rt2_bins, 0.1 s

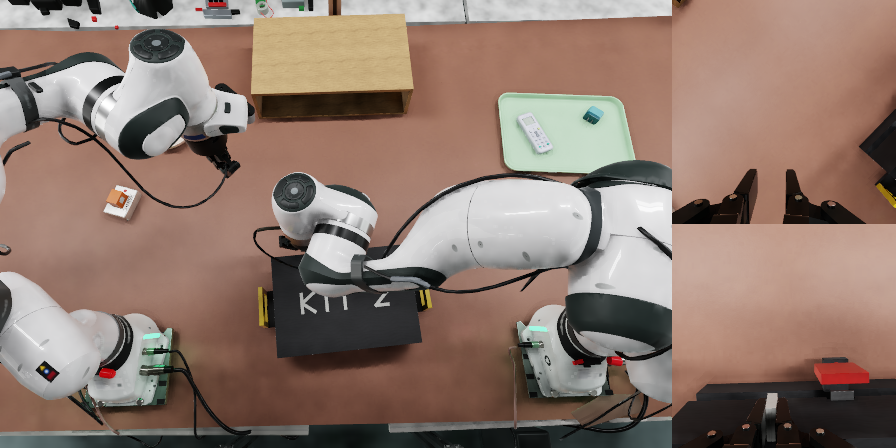R 207 79 116, 2 -1 -100, 8 -100 1, 11. L 346 254 271, -1 1 -100, -70 -71 0, 26. Camera -57 17 1048, 33 0 -94, -2 -100 0

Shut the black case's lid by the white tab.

0 128 128 128 129 128 128 255 128 128 128 128 128 128 183
